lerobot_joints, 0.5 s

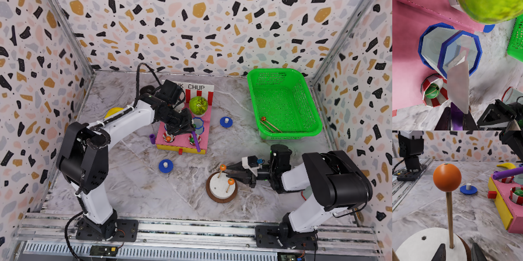R joints 8 98 14 44 -78 -39, 202 -111 73, 2 99 -13, 100 -1 3, 26. L joints -29 106 80 -39 26 -47, 348 34 121, 13 -57 -81, 19 -79 59, 12. Camera -102 14 843, 53 0 -85, 4 -100 2
{"right_j1.pos": 7.6, "right_j2.pos": 97.7, "right_j3.pos": 14.4, "right_j4.pos": 44.2, "right_j5.pos": -78.4, "right_j6.pos": -39.1, "right_grip.pos": 27, "left_j1.pos": -28.7, "left_j2.pos": 106.2, "left_j3.pos": 80.3, "left_j4.pos": -38.9, "left_j5.pos": 26.0, "left_j6.pos": -46.7, "left_grip.pos": 12}

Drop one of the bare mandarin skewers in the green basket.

{"right_j1.pos": 7.9, "right_j2.pos": 97.3, "right_j3.pos": 13.0, "right_j4.pos": 44.5, "right_j5.pos": -78.1, "right_j6.pos": -38.5, "right_grip.pos": 28, "left_j1.pos": -28.7, "left_j2.pos": 106.2, "left_j3.pos": 80.3, "left_j4.pos": -38.9, "left_j5.pos": 26.0, "left_j6.pos": -46.7, "left_grip.pos": 5}
